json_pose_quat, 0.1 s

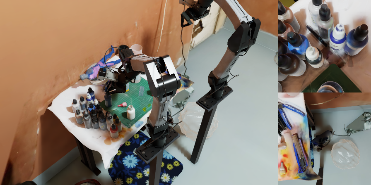R 269 -255 302, 44 0 -90, 0 -100 0, 92. L 317 235 110, 42 58 -70, 80 -60 -2, 20. Camera -404 688 1018, 50 -45 -74, -67 -74 0
{"right": {"position": [0.269, -0.255, 0.302], "rotation": [0.001, -0.974, 0.002, -0.227], "gripper": 0.092}, "left": {"position": [0.317, 0.235, 0.110], "rotation": [0.182, -0.828, -0.407, -0.341], "gripper": 0.020}}

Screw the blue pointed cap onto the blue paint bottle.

{"left": {"position": [0.317, 0.232, 0.102], "rotation": [0.167, -0.825, -0.417, -0.343], "gripper": 0.008}}
